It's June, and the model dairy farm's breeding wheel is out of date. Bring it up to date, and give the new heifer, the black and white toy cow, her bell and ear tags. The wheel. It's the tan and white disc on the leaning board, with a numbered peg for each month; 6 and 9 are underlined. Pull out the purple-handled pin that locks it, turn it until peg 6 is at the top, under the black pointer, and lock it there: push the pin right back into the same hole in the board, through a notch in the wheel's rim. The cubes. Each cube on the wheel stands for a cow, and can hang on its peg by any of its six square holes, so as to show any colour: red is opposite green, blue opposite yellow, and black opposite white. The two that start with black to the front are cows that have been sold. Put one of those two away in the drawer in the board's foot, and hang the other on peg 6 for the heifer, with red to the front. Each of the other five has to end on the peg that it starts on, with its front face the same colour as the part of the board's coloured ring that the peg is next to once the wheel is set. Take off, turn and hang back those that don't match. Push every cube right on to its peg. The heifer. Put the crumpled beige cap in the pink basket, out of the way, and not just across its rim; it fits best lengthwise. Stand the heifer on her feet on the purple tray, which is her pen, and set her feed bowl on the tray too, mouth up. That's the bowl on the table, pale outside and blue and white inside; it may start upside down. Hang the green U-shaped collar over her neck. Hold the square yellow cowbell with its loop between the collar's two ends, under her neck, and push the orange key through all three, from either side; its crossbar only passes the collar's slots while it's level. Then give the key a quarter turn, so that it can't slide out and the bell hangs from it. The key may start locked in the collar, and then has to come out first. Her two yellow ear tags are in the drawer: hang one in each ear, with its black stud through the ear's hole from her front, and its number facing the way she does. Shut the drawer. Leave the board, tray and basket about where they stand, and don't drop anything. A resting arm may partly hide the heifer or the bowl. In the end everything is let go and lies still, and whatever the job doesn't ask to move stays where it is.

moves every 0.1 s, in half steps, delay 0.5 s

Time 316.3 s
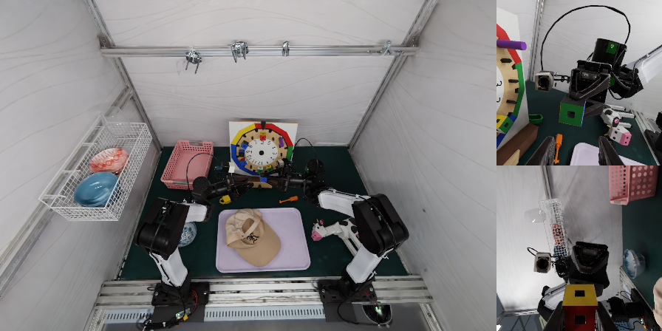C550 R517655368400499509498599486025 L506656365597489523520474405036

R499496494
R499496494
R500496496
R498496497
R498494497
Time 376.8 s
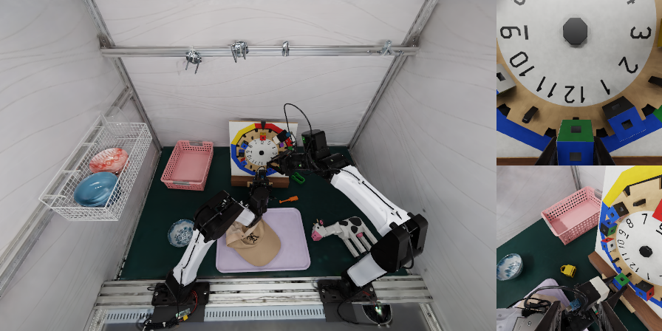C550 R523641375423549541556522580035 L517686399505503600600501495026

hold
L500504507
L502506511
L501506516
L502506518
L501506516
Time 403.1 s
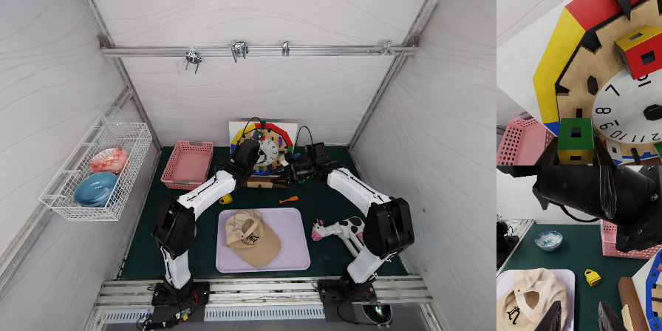C550 R525654366403525496495498600035 L499649406497537593587546485026

L492520503496502505490
L492518503496502505490
L496514500
L500506500
hold
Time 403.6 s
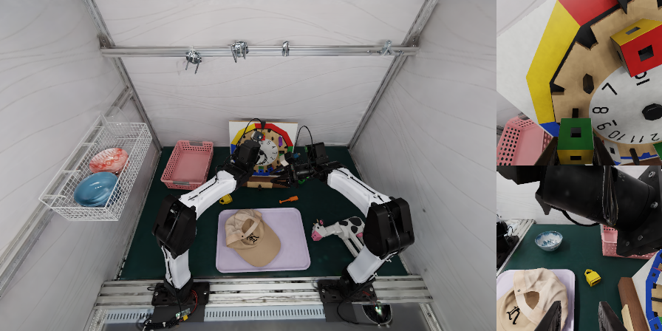C550 R525654366403525496495498600035 L499650406497537593587546484026

hold
hold
L497502502
L494502506498498501490
L494502506
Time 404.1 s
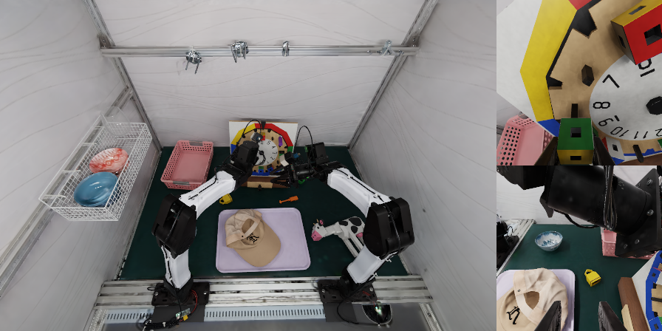C550 R525654366403525496495498600035 L498653406497539592586548483026

L496500505
L499494503
L498490501
L498490501
L498490501
L498490501
L499492503
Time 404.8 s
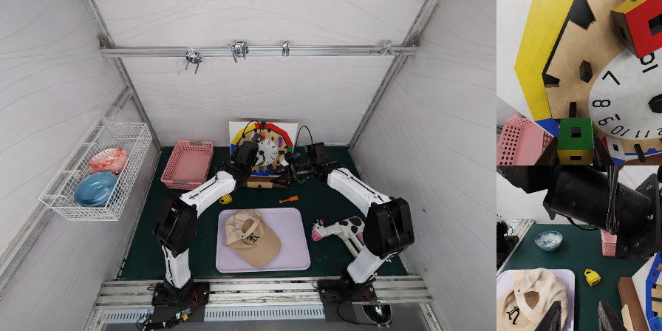C550 R525654366403526496495498600035 L497654407497539592586548482026

L498494501
hold
hold
hold
L498502504
L500502507
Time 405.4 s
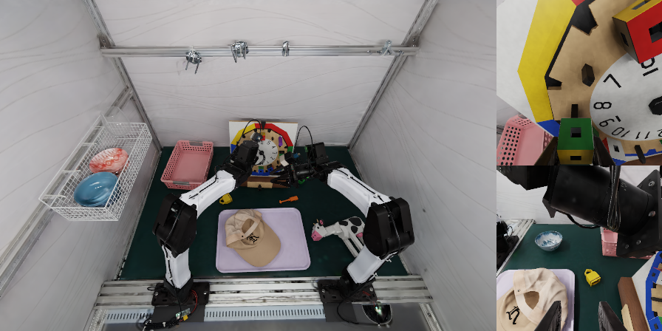C550 R525654366403526496495498600035 L498653407497539592586548483026

L500502512498498501490
L501502513
L498502508
L497504502
L498502501
hold
L500504504
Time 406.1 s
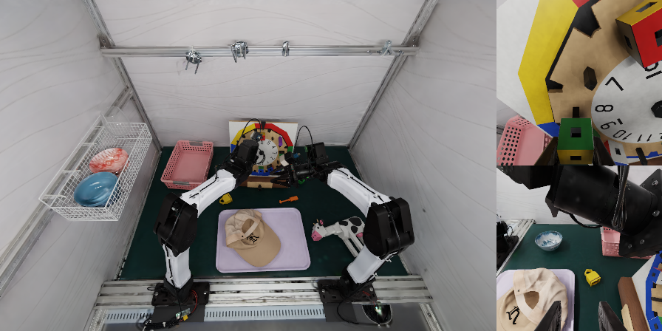C550 R525654366403526496495498600035 L497653408496539592586548483026

L501504509
L502506515
L502506518
L502506518
L501506516
L500506514
L499504510
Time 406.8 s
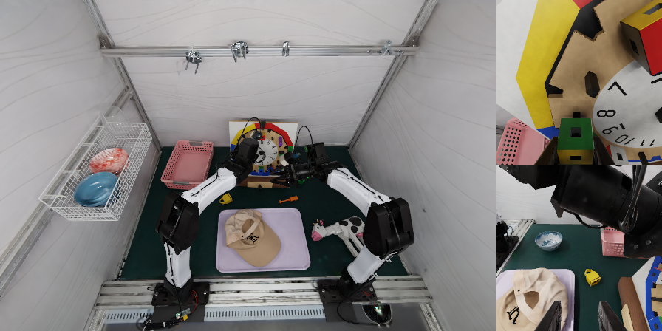C550 R525654366403526496495498600035 L497653410495540592586548483026

L500504507
L500504504
L500504504
L500504504
L500504504
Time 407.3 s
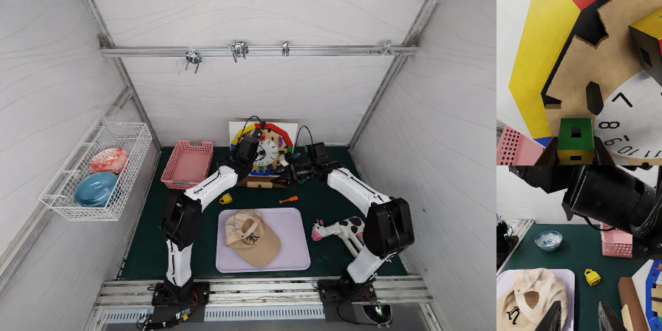C550 R525654366403526496495498600035 L498654413495540592586548484026

L500504504
L500504504
L499504506
L499502506
L499502506
L499504506
L499504506
L499502506502500499518
L500502504502500499518
L499502503502500499514
L507492493
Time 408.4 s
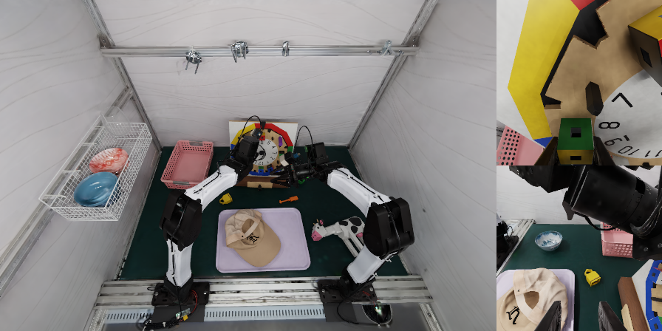C550 R525654366403526496495498600035 L498654413495540591586549483026

L511484488
L510486489
L506488480
L505488471499500498500
L503496441493504497500
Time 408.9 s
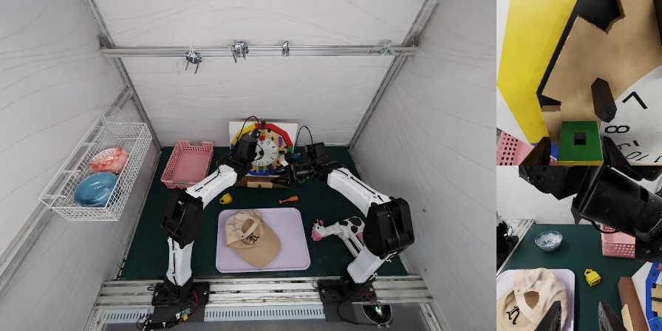C550 R525654366403526496495498600035 L496656415494541591586549484042

L497498417489506497500
L492518382475512497500
L495534364462518496500
L495556345449522494500
L493574334440524495500
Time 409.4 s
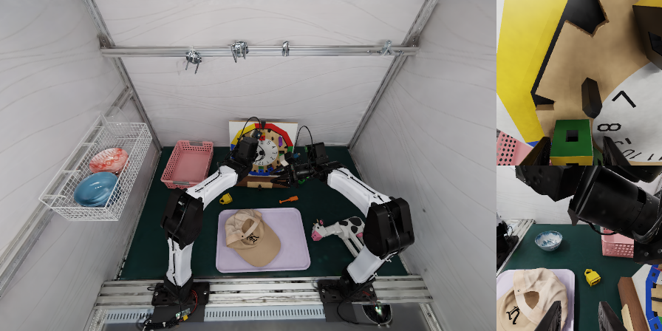C550 R525654366403526496495498600035 L498657413496541591586549482042

L491586327434522496500
L488590323431520496500
L492592321425518497500
L494592320422516499500
L504592325416512501500
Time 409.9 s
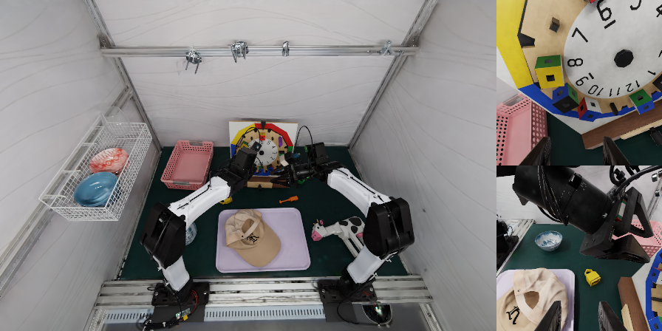C550 R525654366403526496495498600035 L498660389508557582583541463042

L510594324412508503500
L514590333414504506500
L518584345418502511500
L515568389437500513500
L510546430458500512500
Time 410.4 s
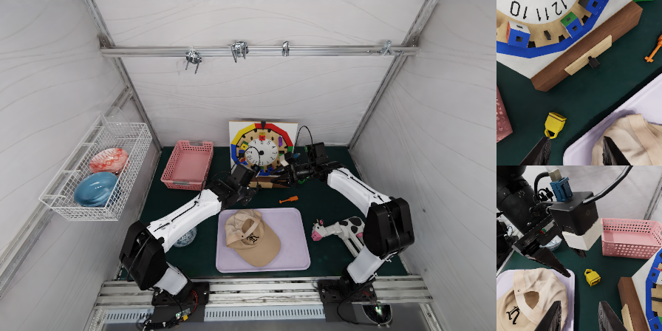C550 R525654366403526496495498600035 L499671362519580556578522441042

L499520461476498508500
L494508475485496507500
L491504482490496506500
L488504484490496506500
L486506485490496506500
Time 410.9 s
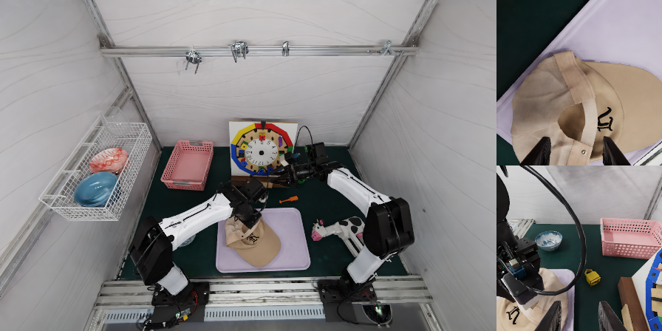C550 R525654366403526496495498600035 L506686338520597517573497432042

L486506485491496508500
L490506487493498507500
L492506491496498505500
L494504494
L498502497
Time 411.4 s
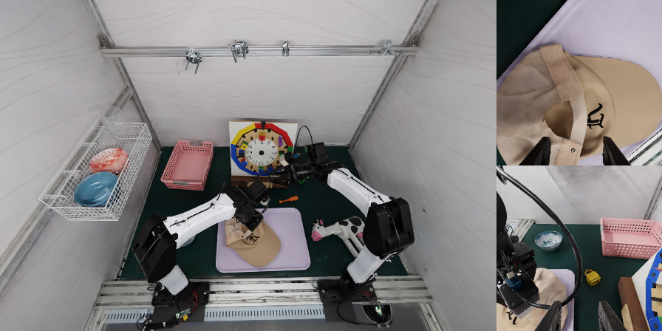C550 R525654366403526496495498600035 L507687336520597512573494432043

hold
hold
hold
hold
hold
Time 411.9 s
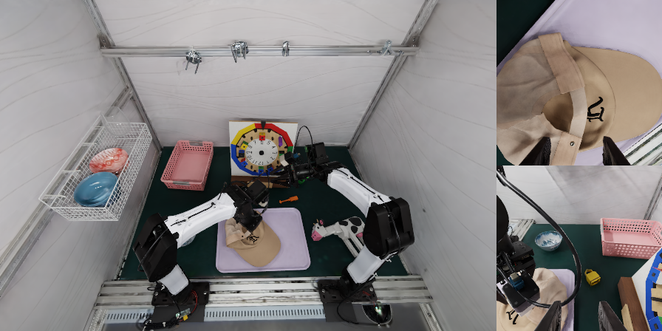C550 R525654366403526496495498600035 L505687334517598509574494433043

L502506503502500499494
L507510507502500496494
L513524509
L516536511504500495500
L516548511
L515550509
L515538509
L514530510
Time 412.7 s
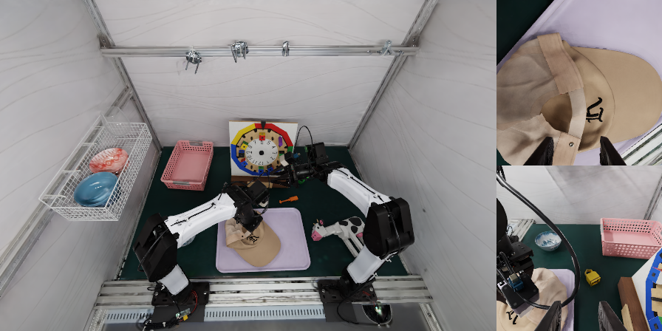C550 R525654366403526496495498600035 L506688334518598510574493433038

L513526509501498497500
L509528506
L507528503
L503524501
L502520499498500501500
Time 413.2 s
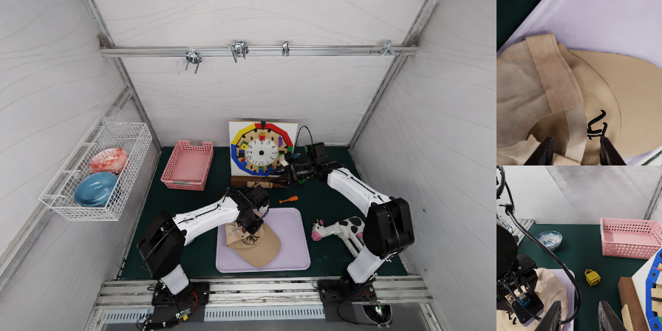C550 R525654366403526496495498600035 L507695335518598510574493433038

L498520497
L497522495498500504500
L497518495
L499512498
L500510500
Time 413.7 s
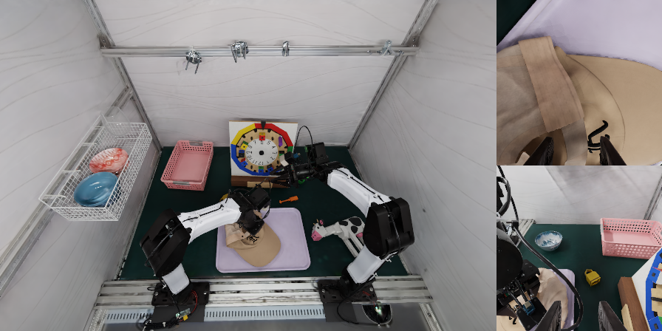C550 R525654366403526496495498600035 L508699335518598510575493434038

L500508500
L500508500
L500508500
L500506500
hold
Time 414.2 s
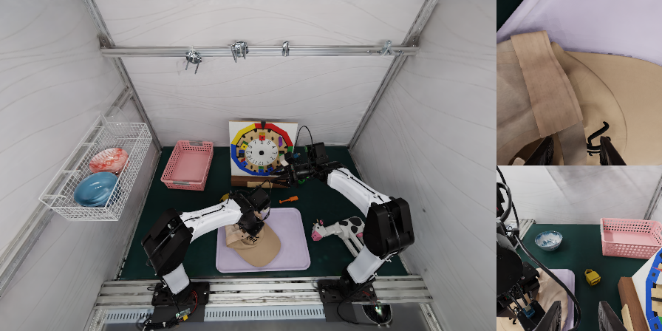C550 R525654366403526496495498600035 L508701335517598509574493434038

hold
hold
hold
L500500500500500500463
L497500499500500500463
L499500498500500500484
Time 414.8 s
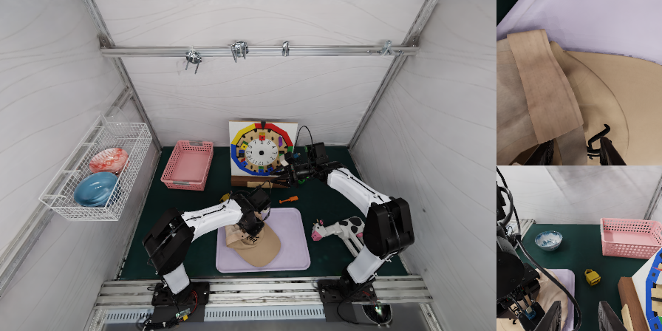C550 R525654366403526496495498600035 L508702335517598509575493434038

L499500498500500500486
L497500499500500500487
L497500499500500500487
hold
hold
hold
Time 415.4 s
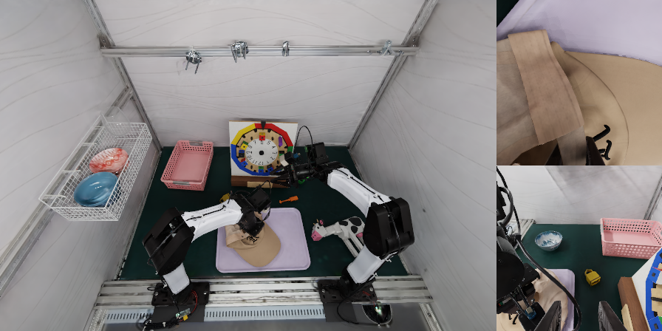C550 R525654366403526496495498600035 L508702335517598509575493434014

L492492495497502502490
L486486490496502505490
L482460486493500507490
L479434482494502509490
L471408480495500508490
L474388485503498501490
L459400490511488495490
L442422494516480495490
L428452521521460499490
L420474550524442504490
L421482580528426504490
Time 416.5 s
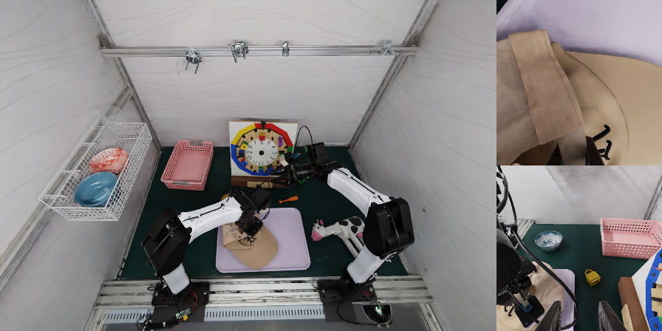C550 R525654366403526496495498600035 L505696332512599505575494434013

L425480594533422503490
L425472599536420501490
L423464600539420499490
L417464594540420501490
L413462587542420500490
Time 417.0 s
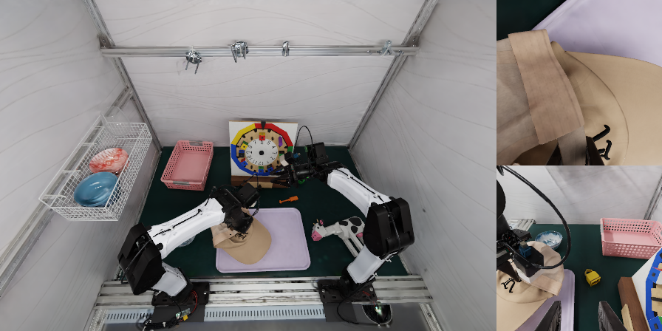C550 R525654366403526496495498600035 L492686335509598517588500452013

L407462582543420501490
L404460577545420500490
L399456573545422500490
L396452567548422501490
L393450560549422503490
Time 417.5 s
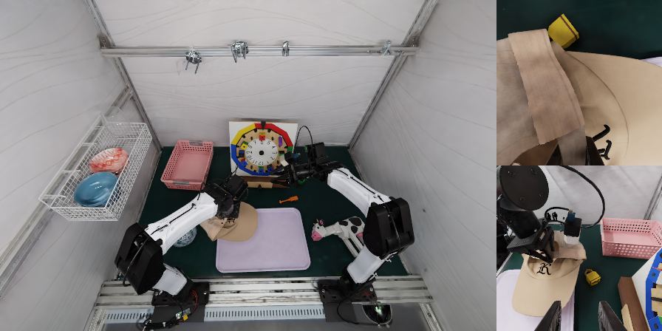C550 R525654366403526496495498600035 L477684350494593535600507499013

L391448552549422503490
L388448544552424503490
L385446539553424505490
L387446531552426508490
L387442526552428508490
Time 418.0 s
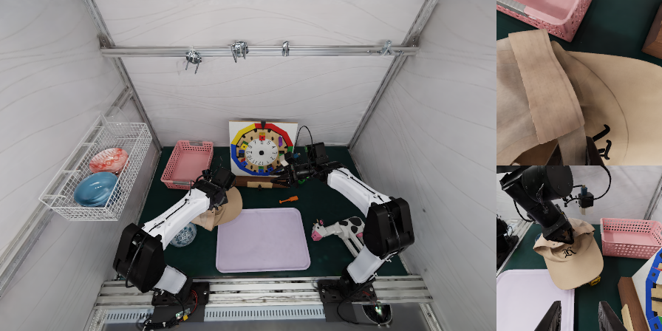C550 R525654366403526496495498600035 L461681360475586546591505541013

L397442531547436508490
L407444539540444508490
L435446576527462509490
L458438611519478507490
L473438642513490506490
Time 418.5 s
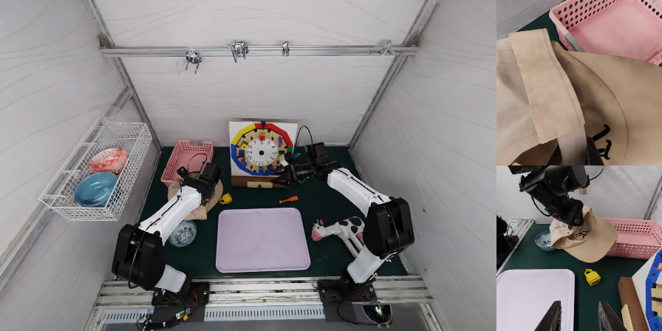C550 R525654366403526496495498600034 L439675366450572549561489578013

L477446651509496506490
L471464653504498507490
L467480651500500507490
L460498640499500506490
L458508633
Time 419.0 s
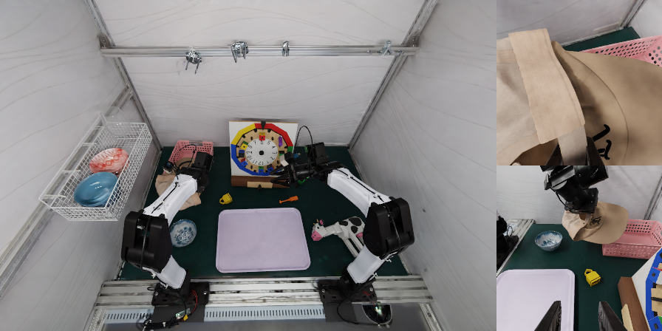C550 R525654366403526496495498600034 L429671378439566544543480588013

L460504598500500504490
L466498571505498504490
L478490533
L487480517
L489478509
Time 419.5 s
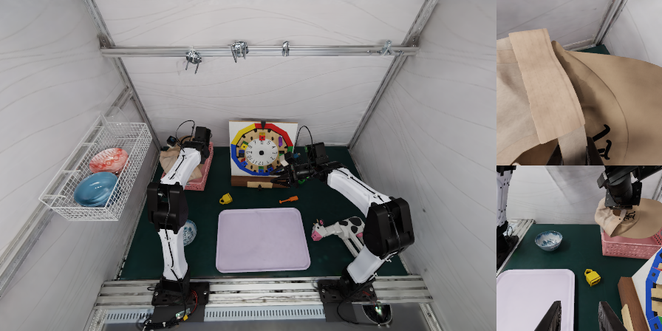C550 R525654366403526496495498600034 L424669410437563546541477588013

L488478507
L490480506
L490482506
L490484506
L490492504
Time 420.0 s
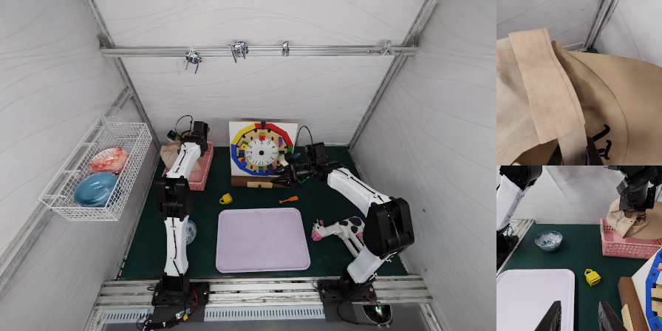C550 R525654366403526496495498600034 L421672421437563546540476588013

L491498501
L494502499
hold
hold
hold
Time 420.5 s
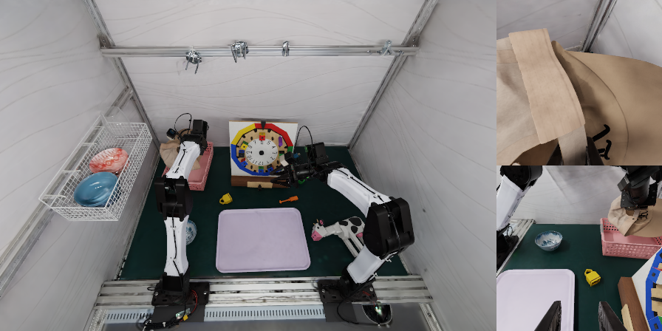C550 R525654366403526496495498600034 L420670422437562547541475588013

hold
hold
hold
hold
L503504505504500500490
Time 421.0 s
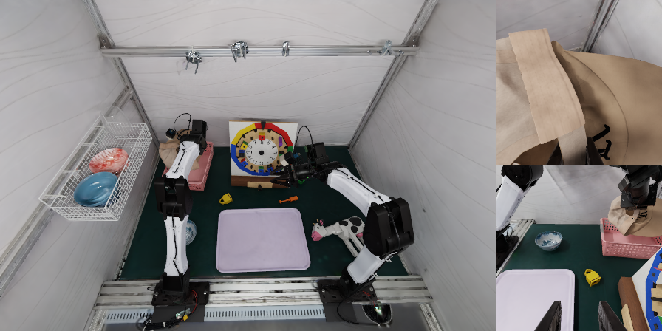C550 R525654366403526496495498600034 L419670422436562546541476588013

L505510511506500499490
L504532514509500499490
L507558515509500499490
L505576508
L507562507506500499490
L506536510508500497490
L505528508508500497490
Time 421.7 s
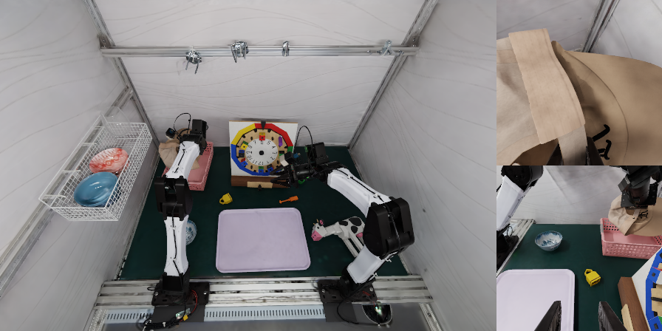C550 R525654366403526496495498600034 L419670423436560547540474588013

L506532506
L506542499502500499490
L506532499
L506526501
L506524501502500499490
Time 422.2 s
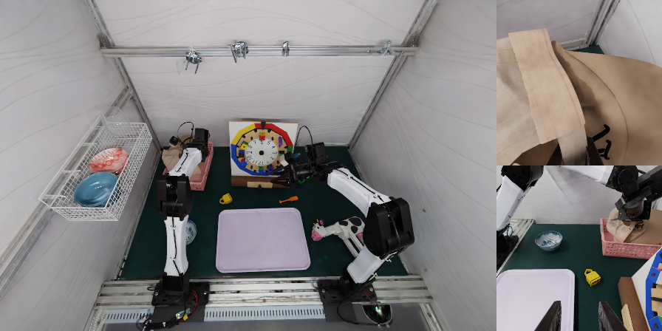C550 R525654366403526496495498600034 L419681423435560547540475588013

L506530499
L505532497497500499490
L506534494
L506532494494500499490
L506526494
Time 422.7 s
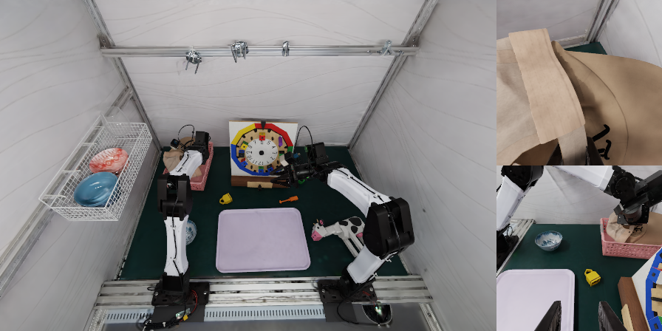C550 R525654366403526496495498600034 L419685423436560547540474588013

L504522495
L504518495
L504516495
L505516497
L504516495
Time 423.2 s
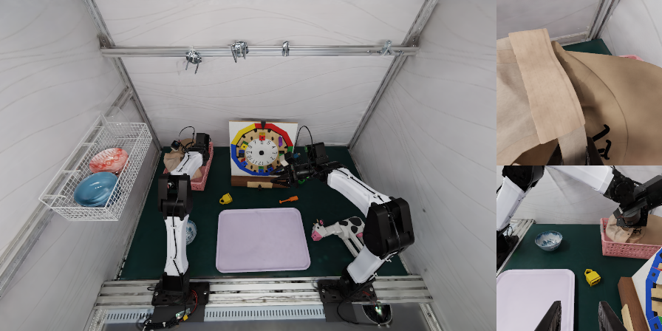C550 R525654366403526496495498600034 L419688423435561546540476588013

L504514495
L505512497
L504506500
hold
hold
hold
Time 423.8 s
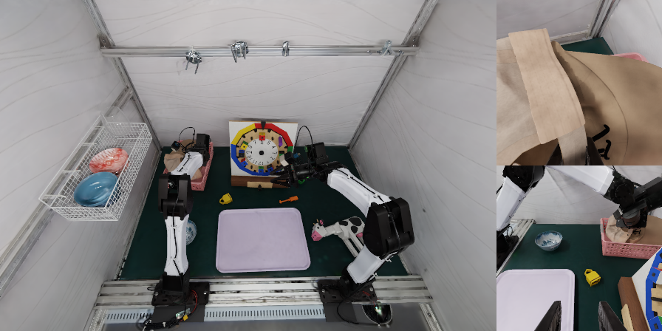C550 R525654366403526496495498600034 L419689422435561546540477588013

R497502521502516499500 L501500502502500499524
R492504540503532498500 L501500502502500499524
R492518559499562498500 L501500502502500499519
R495516571500586500500
R499526569497604499500 L506498491
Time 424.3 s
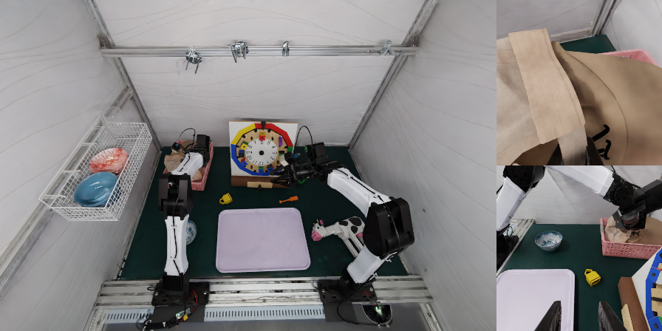C550 R525654366403526496495498600034 L419691422435562545540477589013

R506534574497616499500 L511494484496500500500
R513548570494620499500 L522480472
R521558564493622497500 L533460465497498502500
R525560560495622496500 L541444460
R529570555494622494500 L543424459
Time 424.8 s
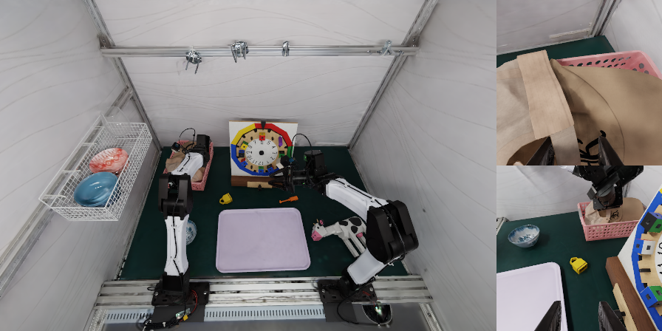C550 R524665371407532520522504597034 L419691422435561546540476589035

R530588545492620491500 L531420466
R534594535490620487500 L519426474506498501500
R522572536494612487500 L507442484
R513556532498602489500 L502450492506500501500
R497532530501572494500 L499454494507500500500
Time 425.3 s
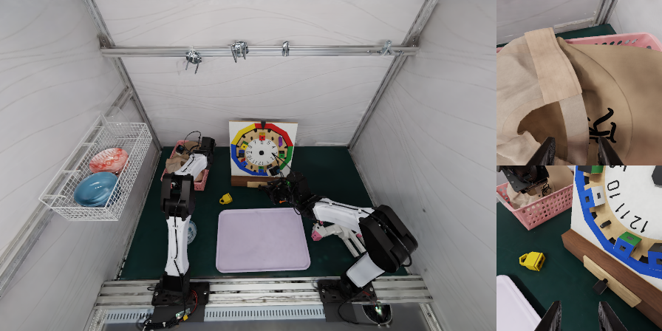C550 R520684375444547568579506561034 L426691418436563543540480589035

R486522523503544498500 L498452497507500500500
R497506514504526500500 L497452495507500500500
R501494509506516499500 L497454495507500500500
R505488504506512499500 L498454497507500500500
R503486505507508500500 L498460497
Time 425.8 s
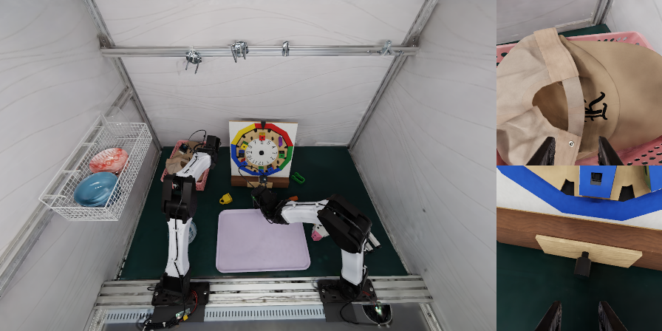C550 R515704380492559581600500509034 L430688416436563543541480589035

R500486504507508500500 L498476497
R500486504507506500500 L498494497
R499488506507506500500 L499504498
R499492506 L500506500
R499496503 L500504500
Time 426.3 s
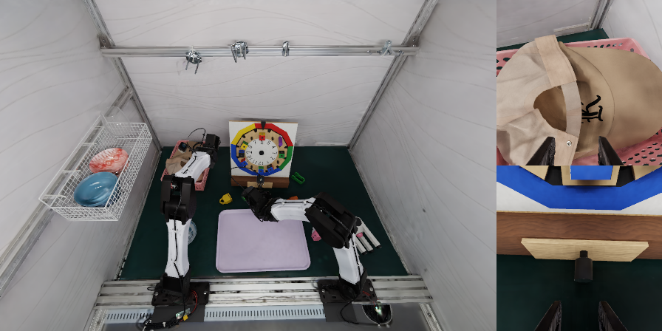C550 R515706381500560580600499501034 L430684416436562545541477589035

hold
hold
hold
hold
hold
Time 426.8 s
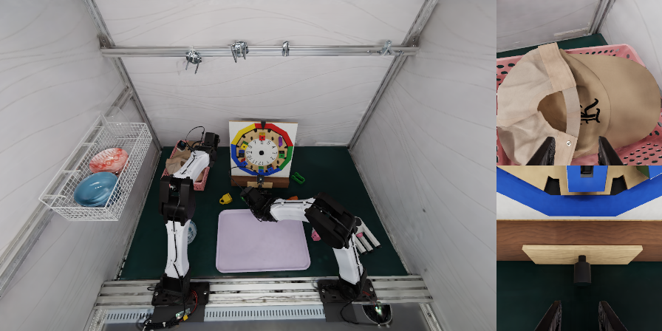C550 R515705381502557582600499498034 L430681415436561546540477588035

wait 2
R498502508
R500506514
R499512524500498500500
R499512532
R500508531
R505508530
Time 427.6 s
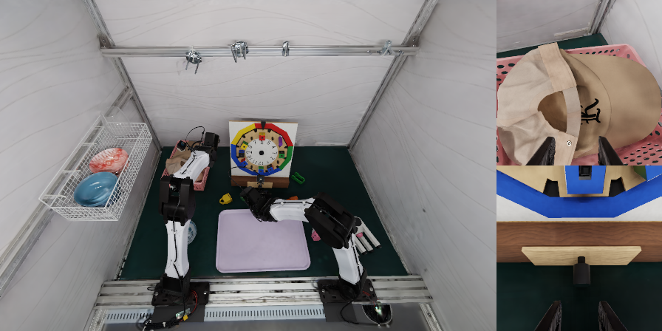C550 R515705381502557582600499497034 L430681415436561546540477588035

R504506526
R501508525
R500508523
R501506521
R503506520
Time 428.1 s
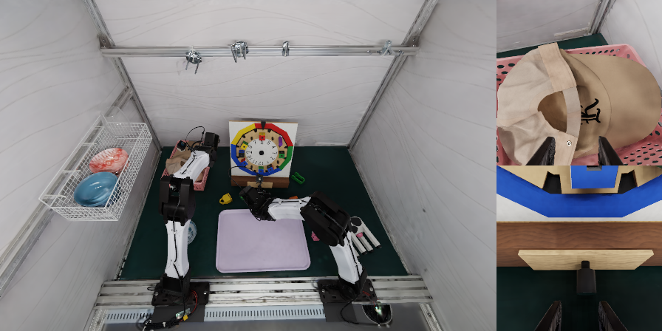C550 R514708385503556583600499497034 L430681415436561546540477588035

R506508520
R503506517497498499500
R504504514
R502500511
R504502507
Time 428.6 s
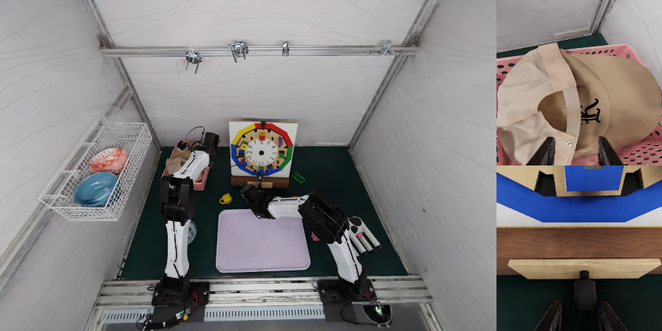C550 R515709387503556583600499497034 L430681415436561546540477588035

R504502507
R504502507
R503502505
hold
hold
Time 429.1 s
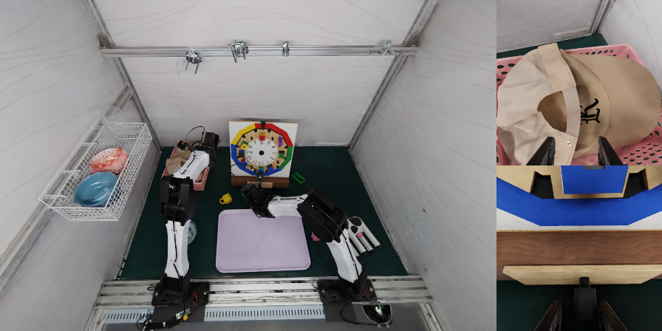C550 R515710389503556583600499497034 L430681415436561546541477588035

hold
hold
hold
hold
hold
hold
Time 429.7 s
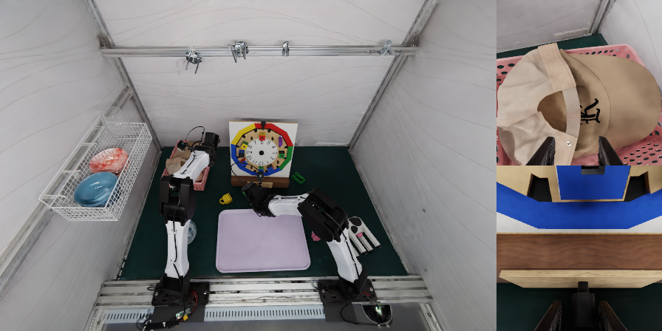C550 R515710390502557582600499498034 L430681415436561546541477588035

R500500500501500502475
R500500500501500502475
R500500500501500502487
R496500500500498504492
R496498500499498503492
R496500500499500503492
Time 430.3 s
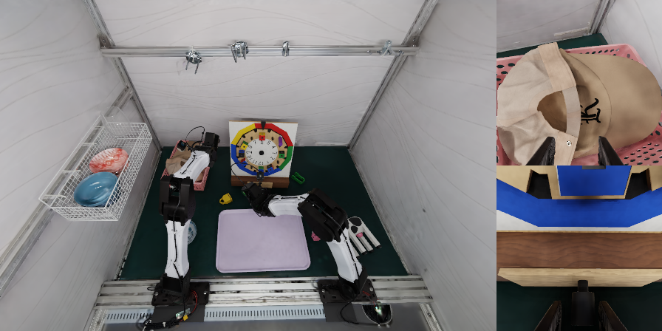C550 R515710390502557582600499498028 L430682415436561546541477588035

R496498500
R496498500
R496498493
R493498485500500504490
R495498470
R498498456500504504490
R498500437
R499500427
R500500425
R500500432
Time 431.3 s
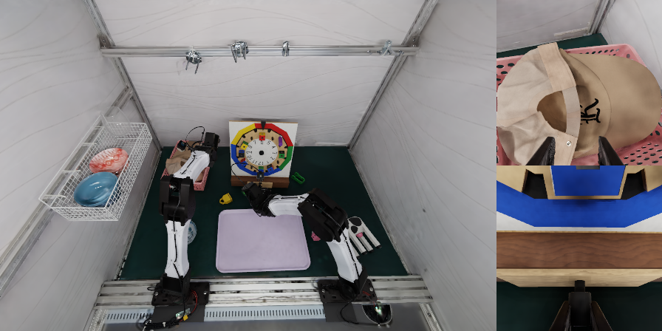C550 R516710390503557582600498498018 L430682415436561546541477588035

R502500442
R501500450
R501500452
R500500455
R501500460
